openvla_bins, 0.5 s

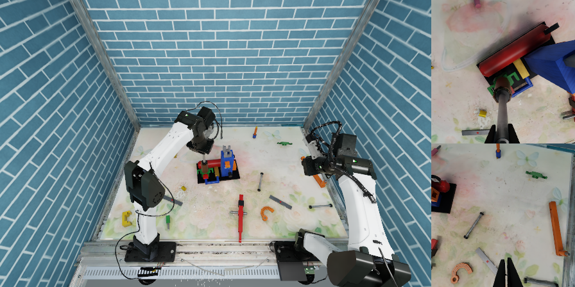R 361 80 718, -13 5 99, 97 -18 14, 0. L -56 36 805, 10 44 89, 92 30 -25, 11. Camera 861, -1 -64 -77

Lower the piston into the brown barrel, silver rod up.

128 128 128 128 128 128 0 128 128 128 128 128 128 0
